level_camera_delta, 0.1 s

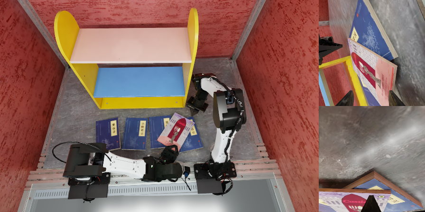R 167 874 430, -18 95 -26, 85 2 -52, 0. L 51 855 227, 43 56 71, -31 83 -47, 44. Camera 919, -2 87 49, 100 2 0

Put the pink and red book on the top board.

R501499492496501500500 L504496501503499498499
